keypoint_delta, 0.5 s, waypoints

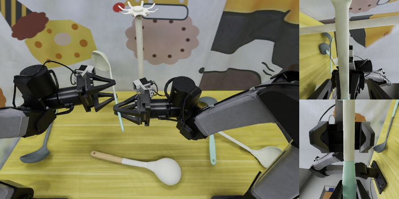R -89 347 272, -100 -4 -6, -4 99 9, 20. L -115 331 337, 95 5 30, 8 -99 -9, 60. Camera 552, 0 75 67, 100 0 0

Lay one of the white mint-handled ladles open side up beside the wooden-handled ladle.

R502493499500517502501477499 L501499500500503501501493502
